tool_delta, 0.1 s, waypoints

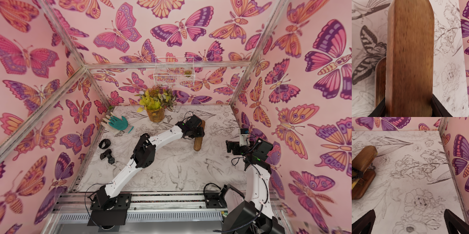R 350 638 328, -2 59 81, 100 2 2, 95. L 172 732 442, 59 76 27, 80 -55 -22, 50. Camera 798, -1 77 64, 100 1 0

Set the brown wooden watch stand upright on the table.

R500500500500500499500 L492503501500496501537
